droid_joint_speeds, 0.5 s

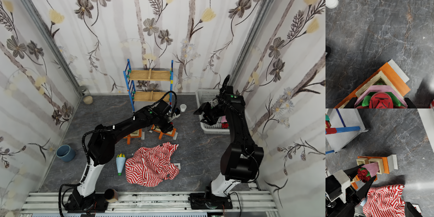R joints -10 95 93 -72 -34 28, 362 -266 226, 32 52 -79, -43 -67 -61, 52. L joints -45 129 112 -42 8 12, 382 -107 104, 27 -44 -85, -87 -49 -2, 52. Camera -123 -67 891, 63 0 -77, -1 -100 0

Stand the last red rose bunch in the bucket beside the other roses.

[-0.20, 0.72, 0.70, -0.04, 0.78, -0.75, 0.45, 0.02, -0.27, 0.00, -0.33, 0.02, 0.04, 0.34]
